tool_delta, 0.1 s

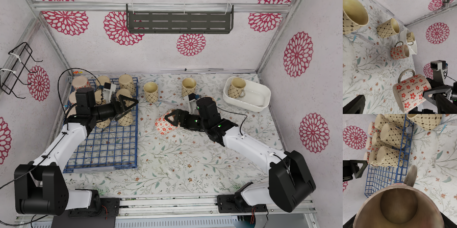R 16 724 417, -77 50 39, 60 77 21, 81. L -161 686 459, 80 36 48, 48 -87 -15, 91. Camera 913, 1 85 52, 100 -1 0

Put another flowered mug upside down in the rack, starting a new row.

R538460501527511519459 L491519505485500481501
